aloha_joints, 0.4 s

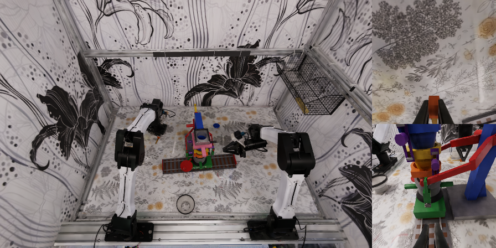R joints 1 120 76 -56 -74 -97, 345 -142 115, -6 96 -28, 100 4 -7, 9. L joints -9 135 118 -66 3 9, 481 215 67, 13 -4 -99, -34 -94 -1, 12. Camera -129 58 897, 64 0 -77, -1 -100 -1
[-0.152, 2.351, 2.052, -1.148, 0.045, 0.155, 0.14, 0.014, 2.088, 1.320, -0.982, -1.285, -1.688, 0.09]

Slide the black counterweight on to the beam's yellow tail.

[-0.150, 2.358, 2.052, -1.151, 0.051, 0.156, 0.00, 0.043, 2.100, 1.485, -1.077, -1.046, -1.281, 0.21]
